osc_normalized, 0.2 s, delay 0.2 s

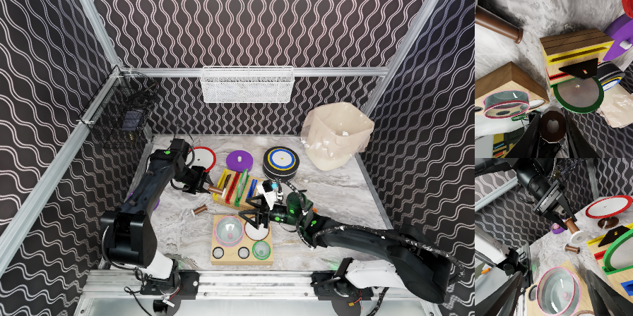R 201 35 196, 27 95 -16, 82 -32 -48, 78. L 294 174 174, 10 -55 -83, 90 -30 31, 29. Camera -130 56 870, 63 1 -77, 1 -100 -1

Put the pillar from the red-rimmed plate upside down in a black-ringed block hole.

[0.000, 0.000, 0.000, 0.000, 0.000, 0.000, -0.74, -0.097, -0.044, -0.031, -0.160, 0.049, 0.013, 1.00]
